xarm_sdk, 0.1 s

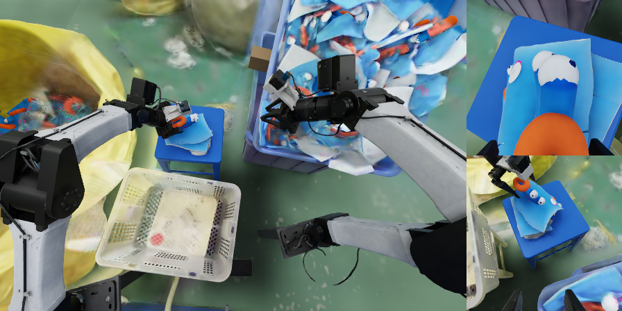R 355 -247 761, 47 55 -69, 76 -65 0, 36. L 501 16 557, 26 -55 -80, -97 -14 -22, 73. Camera 92 -23 1194, 34 -20 -92, -25 -96 12
right.set_servo_cartesian([355.2, -247.0, 761.4, -179.7, -46.1, 49.0])
right.set_gripper_position(326)
left.set_servo_cartesian([501.3, 16.0, 557.2, -164.5, -34.2, -90.8])
left.set_gripper_position(653)

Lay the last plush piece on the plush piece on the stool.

right.set_servo_cartesian([355.1, -246.9, 761.6, -179.7, -46.2, 49.0])
right.set_gripper_position(328)
left.set_servo_cartesian([504.4, 15.1, 561.2, -163.3, -34.3, -91.2])
left.set_gripper_position(661)
